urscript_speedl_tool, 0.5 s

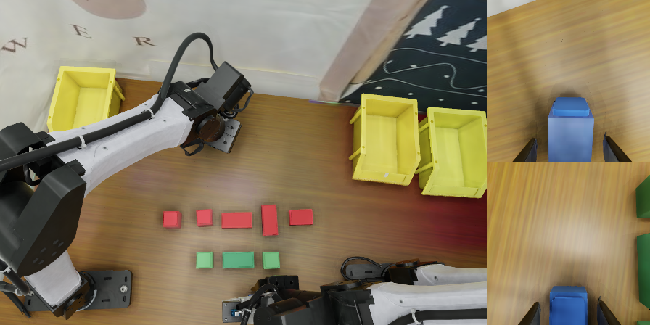R 35 702 -81, -49 87 -3, -3 1 100, 45. L -48 700 265, 11 97 24, 91 0 -41, 53. Camera 728, 1 96 27, 100 -1 0

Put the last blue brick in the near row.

speedl(in_tool([0.061, 0.004, -0.073, 0.03, 0.10, 0.02]), a=5) # right
rq_move(130) # right
speedl(in_tool([0.006, 0.001, -0.004, 0.00, 0.01, 0.00]), a=5) # left
rq_move(255) # left
